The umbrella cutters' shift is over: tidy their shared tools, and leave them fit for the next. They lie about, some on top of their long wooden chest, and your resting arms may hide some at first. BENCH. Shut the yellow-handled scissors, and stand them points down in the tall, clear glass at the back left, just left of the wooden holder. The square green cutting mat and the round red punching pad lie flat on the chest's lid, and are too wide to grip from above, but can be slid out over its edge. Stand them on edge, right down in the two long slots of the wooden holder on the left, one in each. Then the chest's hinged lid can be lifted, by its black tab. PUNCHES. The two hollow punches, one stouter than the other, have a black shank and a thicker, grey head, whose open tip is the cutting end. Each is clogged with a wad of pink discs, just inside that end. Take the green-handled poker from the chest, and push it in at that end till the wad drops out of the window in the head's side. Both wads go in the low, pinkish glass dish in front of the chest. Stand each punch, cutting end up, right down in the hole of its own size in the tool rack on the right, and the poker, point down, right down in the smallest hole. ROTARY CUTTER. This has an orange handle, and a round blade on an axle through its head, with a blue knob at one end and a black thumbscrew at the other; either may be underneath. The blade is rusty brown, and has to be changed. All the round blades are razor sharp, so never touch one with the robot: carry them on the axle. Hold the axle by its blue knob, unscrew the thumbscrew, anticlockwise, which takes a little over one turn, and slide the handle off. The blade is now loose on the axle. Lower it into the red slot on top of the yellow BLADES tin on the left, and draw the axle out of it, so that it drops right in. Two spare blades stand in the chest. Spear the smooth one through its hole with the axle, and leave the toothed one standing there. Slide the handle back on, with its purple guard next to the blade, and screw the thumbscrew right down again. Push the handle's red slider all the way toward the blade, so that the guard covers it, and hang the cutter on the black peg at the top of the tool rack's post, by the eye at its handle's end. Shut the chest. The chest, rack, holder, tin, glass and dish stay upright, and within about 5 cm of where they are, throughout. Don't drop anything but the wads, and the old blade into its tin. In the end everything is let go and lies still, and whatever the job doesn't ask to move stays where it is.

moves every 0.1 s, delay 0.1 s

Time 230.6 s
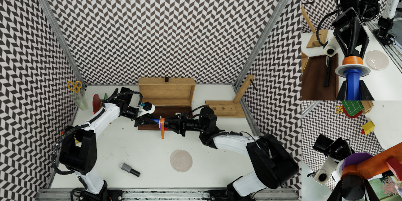C551 R516668345401506515497585448031 L506670347591538486483505402020

R501498504 L500497500
R501498503 L500497500
R501498503 L500497500
R501499503 L500497500
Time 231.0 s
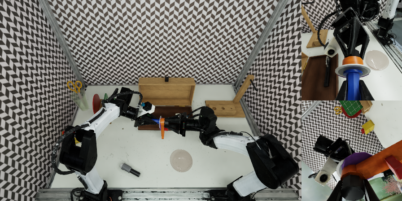C551 R516668345401506515497584445031 L506670347591538486483505402020

R501499502 L500497500
R501499502 L500498500
R501499502 L500498500
R501499502
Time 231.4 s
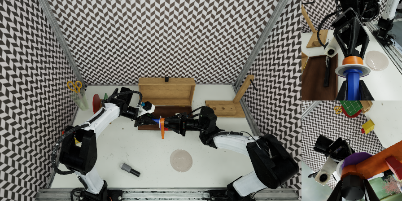C551 R516668345401506514497584445031 L506670347592538486483504401020

R501500502
hold
hold
hold
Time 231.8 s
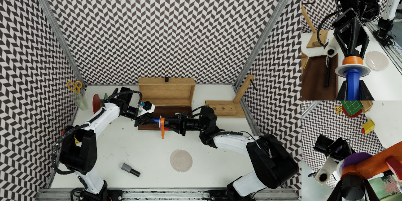C551 R516668345401506514497584446031 L506670348592537486483504401020

R501500501501501499514
R501500501501501499514
R501500501500501499513
R497498496 L501502500
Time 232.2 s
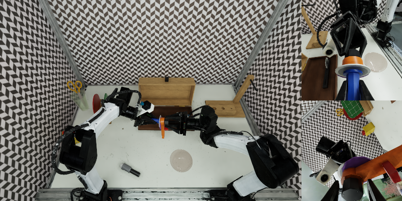C551 R517668347402507517497585447044 L506669347592535485483502401020

R495497493500497501500 L501504501502500502490
R496496494501497501500 L501504502502500503490
R496496494523496497500 L501504502502500503490
R496496495545495493500 L501504501502500503490
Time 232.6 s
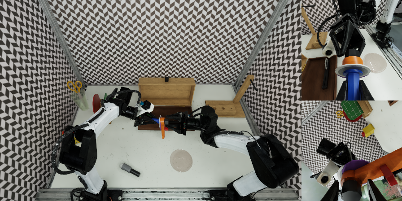C551 R517669347402508518497586449044 L506668347593534485483503402020

R497496496563495490500 L500506501
R497496497573494489500 L500505501
R497496496578493488500 L500504502
R497496495580493487500 L500502502
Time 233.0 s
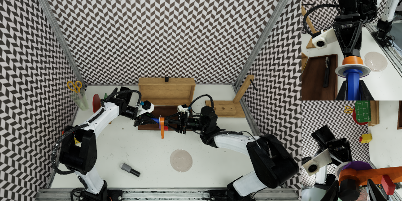C551 R517669348402507518509599508044 L506669347592537486484503401020

R498496495581493487500
R498497495582493487500
R498497496582493487500
R498497496582493487500
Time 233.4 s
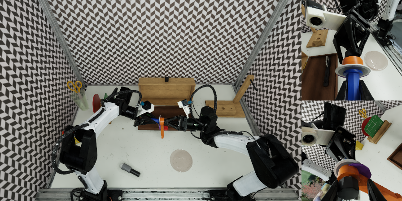C551 R517669348402507518518564575044 L506669348592538486484503401021

R498497496582493487500
R498497496582493487500
R498497496560495491500
R498497496537496494500
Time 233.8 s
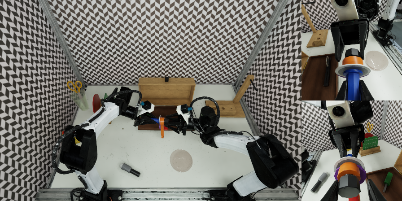C551 R517668348402507518518502598044 L506669348592538486484503401021

R498497496519497497500
R498498496509498499500
R498498496504498500500
R498498496
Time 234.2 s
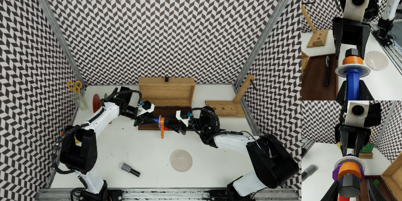C551 R517668347402507518516479596044 L506669348592538486484503401021

R499498497
R500498497
R500498498
R500498498
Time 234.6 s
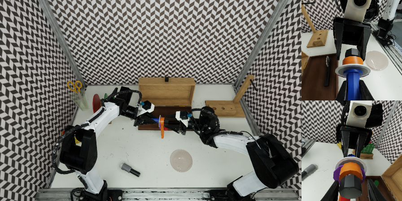C551 R516668347402507517515477596044 L506669348592538486484503401021

R500498498
hold
hold
hold
hold
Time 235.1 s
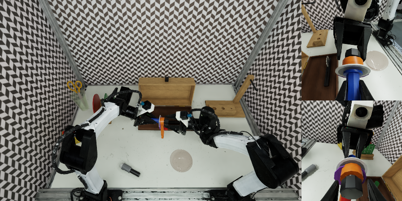C551 R516668347402507516514477596044 L506669348592538486484503401021

hold
R500501500500500500460
R500501500500500500460
R500501501500500500472
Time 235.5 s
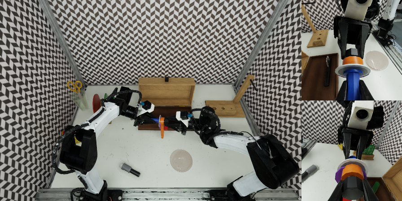C551 R516667346401506516514477596029 L506669348592538486484504401021

R500502501500500500472
R500502501500500500472
R500501501478502503490
R500501501456503507490
R500502501437504510490
R500502501428504511490
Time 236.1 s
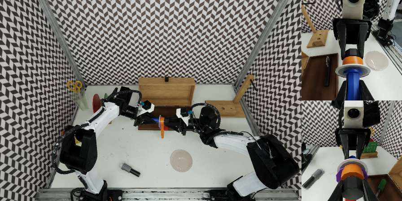C551 R516667346401506516516499599029 L506669348592537486483504401021

R500502501423504512490
R500502501421504512490
R500502501419505512490
R500502501419505512490
